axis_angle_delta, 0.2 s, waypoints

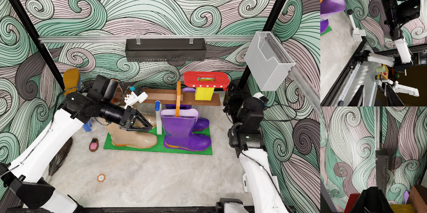R 384 -321 392, 100 -1 2, 2 4 -100, 19. L 206 -7 382, -22 -90 -37, -43 -25 87, 33. Camera -127 -56 888, 64 1 -77, 0 -100 -1

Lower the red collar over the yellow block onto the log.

right position: 0.9 -0.9 0.9; rotation: -0.46 0.24 -0.85 3.3; gripper: 0.0
left position: 0.0 0.0 -0.1; rotation: -0.60 -0.76 0.24 0.7; gripper: 3.4
